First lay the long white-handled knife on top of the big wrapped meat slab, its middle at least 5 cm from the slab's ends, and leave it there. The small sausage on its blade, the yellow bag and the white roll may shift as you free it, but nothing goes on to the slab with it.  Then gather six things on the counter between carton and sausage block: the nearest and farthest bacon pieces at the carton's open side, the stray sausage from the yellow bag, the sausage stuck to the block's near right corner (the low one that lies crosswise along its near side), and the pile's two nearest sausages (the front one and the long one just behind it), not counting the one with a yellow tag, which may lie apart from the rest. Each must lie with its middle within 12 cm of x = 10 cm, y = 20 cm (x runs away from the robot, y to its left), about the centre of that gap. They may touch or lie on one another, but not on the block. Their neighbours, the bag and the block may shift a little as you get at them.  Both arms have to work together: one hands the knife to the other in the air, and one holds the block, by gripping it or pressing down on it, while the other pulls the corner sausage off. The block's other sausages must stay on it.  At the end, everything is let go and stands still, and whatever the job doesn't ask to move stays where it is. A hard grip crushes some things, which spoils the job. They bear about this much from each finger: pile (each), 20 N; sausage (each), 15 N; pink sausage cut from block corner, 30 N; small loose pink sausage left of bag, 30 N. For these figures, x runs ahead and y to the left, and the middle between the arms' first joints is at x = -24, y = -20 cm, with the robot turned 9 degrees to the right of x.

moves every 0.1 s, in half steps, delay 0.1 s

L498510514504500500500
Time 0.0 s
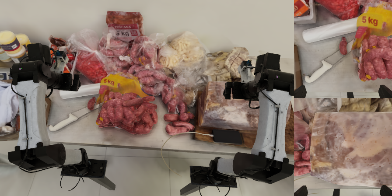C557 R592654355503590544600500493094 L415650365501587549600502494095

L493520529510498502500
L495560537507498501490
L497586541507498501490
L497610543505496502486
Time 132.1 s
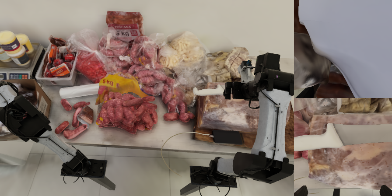C557 R593654355503590544600500493094 L339701341467592479470511595074

L499518503
L499518503
L501516502
L503514503
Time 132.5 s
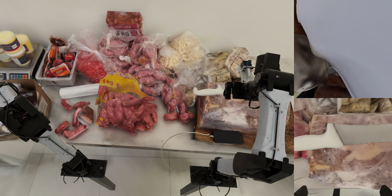C557 R593654355503590544600500493094 L338702341465591479469510595074

L505512502
L507510501
L507508501
L507508501
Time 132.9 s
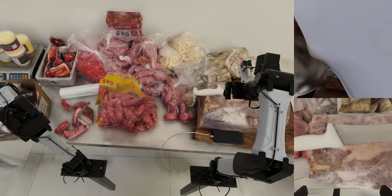C557 R593654355503590544600500493094 L338702341465591479469510595074

L507508501
L507506501
L504506500
L504506500
L504504500
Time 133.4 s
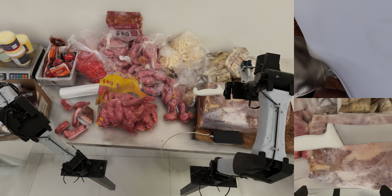C557 R593654355503590544600500493094 L338702341465591479469510595074

L504504500
L503502501
hold
hold
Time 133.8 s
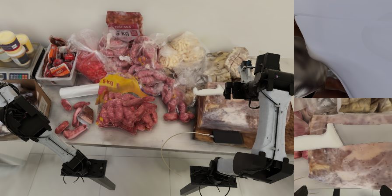C557 R593654355503590544600500493094 L338703341466592479469510595074

hold
hold
hold
hold
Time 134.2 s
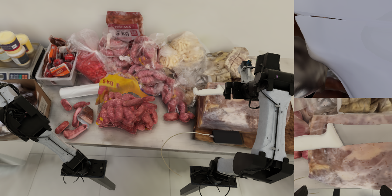C557 R593654355503590544600500493094 L338703341466592479469510595074

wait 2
L503498501499500498491
L503498501499500498491
L500498500499500498482
L500498500500500500482
L500498500500500500482
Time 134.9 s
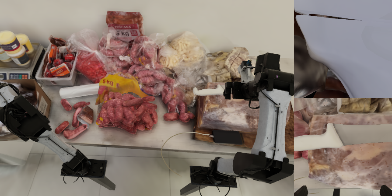C557 R593654355503590544600500493094 L338703341467592479469511594068

L501498502500500500491
L500498500500500500491
L503492497497500499491
L506488495497500497490
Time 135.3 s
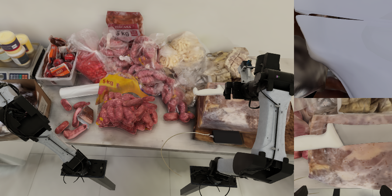C557 R593654355503590544600500493094 L338703341467592479469511594068

L508472494496498495490
L510456493496498495490
L512430492
L514410492494498501490
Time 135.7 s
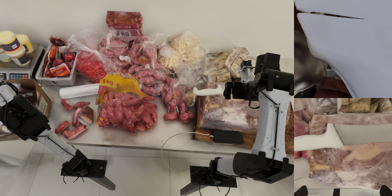C557 R593654355503590544600500493094 L340700342473594479470512595068

L515386493494498507490
L516372497495498513490
L514386498498500514490
L507402497499498518490
